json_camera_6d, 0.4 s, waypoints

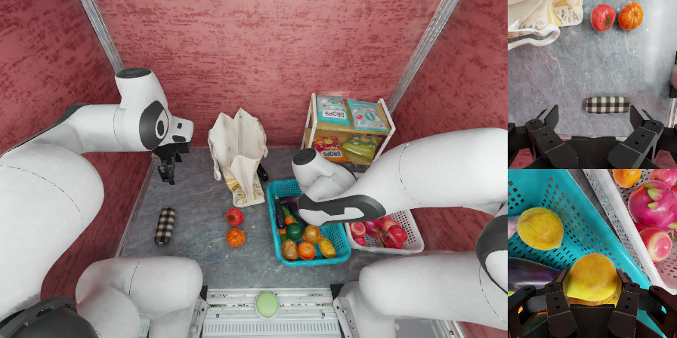R 264 166 836, 38 62 69, 76 22 -61, 53. L -251 7 706, -1 63 78, 3 78 -63, 85. Camera 870, 1 -64 -77
{"right": {"position": [0.264, 0.166, 0.836], "rotation": [0.531, -0.756, 0.382, 0.758, 0.224, -0.612], "gripper": 0.053}, "left": {"position": [-0.251, 0.007, 0.706], "rotation": [1.000, -0.016, 0.025, 0.028, 0.777, -0.628], "gripper": 0.085}}

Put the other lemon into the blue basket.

{"right": {"position": [0.261, 0.189, 0.903], "rotation": [0.532, -0.758, 0.378, 0.757, 0.226, -0.613], "gripper": 0.013}, "left": {"position": [-0.251, 0.007, 0.706], "rotation": [1.000, -0.016, 0.025, 0.028, 0.777, -0.628], "gripper": 0.085}}
